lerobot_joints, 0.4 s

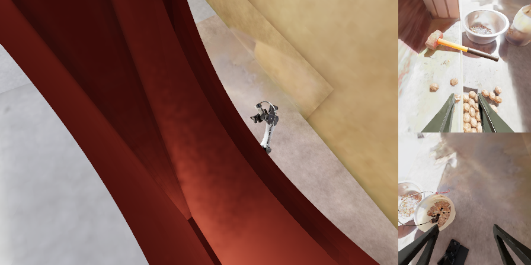R joints -115 70 103 -90 -34 -40, -7 -420 382, 32 -65 -69, -90 -43 -1, 93. L joints 19 118 120 -86 50 83, 424 186 252, 31 -71 -63, -92 -39 -1, 41. Camera 608 384 1904, -7 -43 -90, -99 17 0
{"right_j1.pos": -114.6, "right_j2.pos": 70.3, "right_j3.pos": 103.5, "right_j4.pos": -89.9, "right_j5.pos": -34.1, "right_j6.pos": -39.6, "right_grip.pos": 100, "left_j1.pos": 18.7, "left_j2.pos": 117.8, "left_j3.pos": 120.2, "left_j4.pos": -86.4, "left_j5.pos": 50.2, "left_j6.pos": 83.3, "left_grip.pos": 44}

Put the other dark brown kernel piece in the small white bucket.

{"right_j1.pos": -114.6, "right_j2.pos": 70.3, "right_j3.pos": 103.5, "right_j4.pos": -89.9, "right_j5.pos": -34.1, "right_j6.pos": -39.6, "right_grip.pos": 100, "left_j1.pos": 24.4, "left_j2.pos": 131.4, "left_j3.pos": 137.8, "left_j4.pos": -96.4, "left_j5.pos": 47.1, "left_j6.pos": 88.6, "left_grip.pos": 44}
